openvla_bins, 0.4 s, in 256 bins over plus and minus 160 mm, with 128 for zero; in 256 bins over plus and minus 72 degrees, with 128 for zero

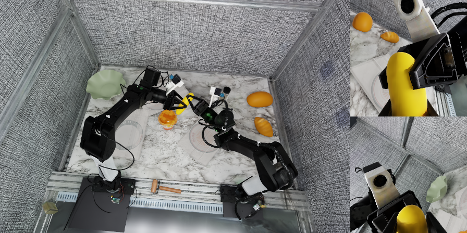R 66 -83 856, -72 -68 15, 20 1 98, 32. L 38 -56 867, 93 30 22, 4 53 -85, 34. Camera 983, 2 -48 -87

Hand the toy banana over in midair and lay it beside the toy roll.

128 128 128 128 128 128 0 128 127 126 128 129 128 166
